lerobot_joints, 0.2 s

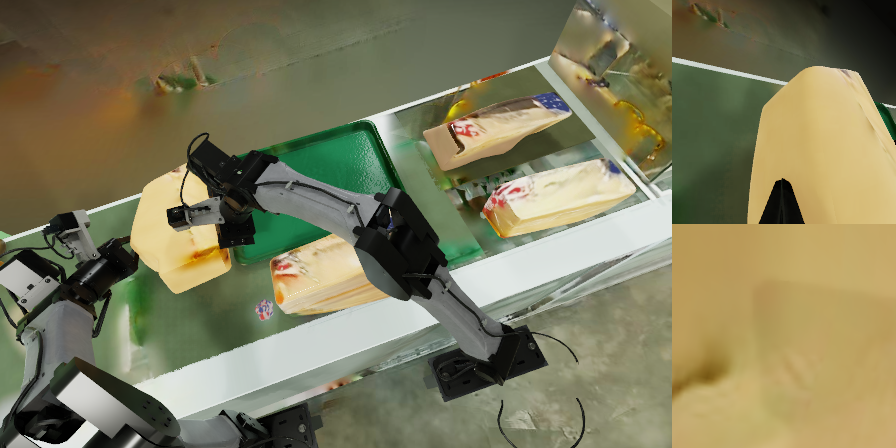R joints 42 133 123 -49 -14 -46, 401 184 113, 20 51 -84, 98 -4 20, 80. L joints 33 94 62 -15 48 5, 407 344 157, 78 -38 -51, -12 -87 47, 0. Camera 3 2 770, 44 -5 -90, -30 -95 -9
{"right_j1.pos": 41.6, "right_j2.pos": 132.9, "right_j3.pos": 123.4, "right_j4.pos": -49.4, "right_j5.pos": -14.3, "right_j6.pos": -45.9, "right_grip.pos": 87, "left_j1.pos": 32.8, "left_j2.pos": 93.7, "left_j3.pos": 62.4, "left_j4.pos": -15.3, "left_j5.pos": 48.0, "left_j6.pos": 5.3, "left_grip.pos": 0}

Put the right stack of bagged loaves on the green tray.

{"right_j1.pos": 38.6, "right_j2.pos": 129.0, "right_j3.pos": 124.1, "right_j4.pos": -44.4, "right_j5.pos": -22.5, "right_j6.pos": -49.5, "right_grip.pos": 87, "left_j1.pos": 20.7, "left_j2.pos": 94.8, "left_j3.pos": 64.6, "left_j4.pos": -14.1, "left_j5.pos": 52.2, "left_j6.pos": -3.4, "left_grip.pos": 0}
